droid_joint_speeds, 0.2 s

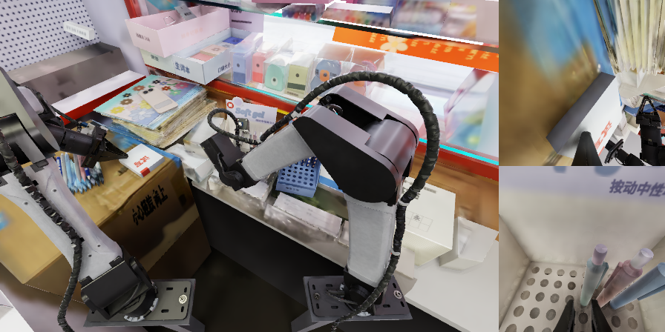R joints 48 112 57 9 52 35, 388 4 142, 88 -21 -43, -21 -98 5, 18. L joints 39 122 95 -75 43 17, 356 368 158, 30 -64 -71, 33 -63 71, 0. Camera -91 10 605, 67 -2 -74, -2 -100 1

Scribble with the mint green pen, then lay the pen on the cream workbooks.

[-0.07, 0.11, 0.10, 0.00, -0.01, -0.02, 0.81, 0.01, -0.01, -0.01, 0.02, 0.00, -0.02, 1.00]
